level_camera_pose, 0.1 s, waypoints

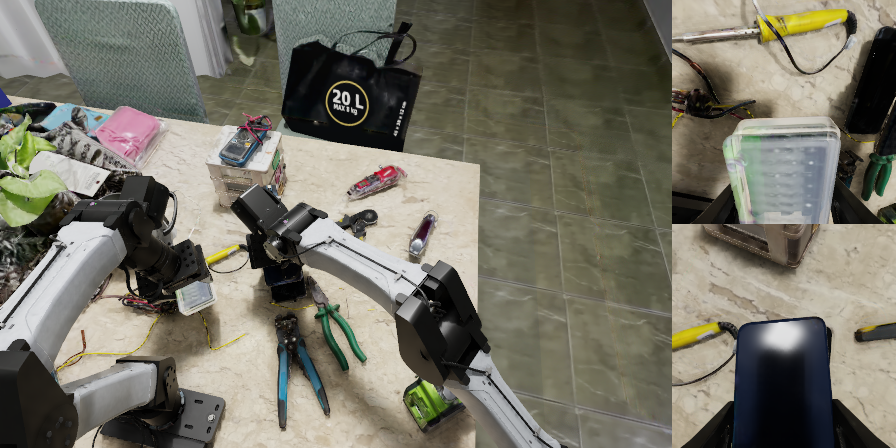R -120 700 461, -20 85 48, 96 7 27, 70. L -261 660 357, 19 97 14, 90 -23 37, 63. Camera 778, 0 80 60, 100 0 0
R470675365480585548596507527070 L435665339519597514590477537063

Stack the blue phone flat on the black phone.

R471684366489585551598501519029 L435665339518597515591477536023
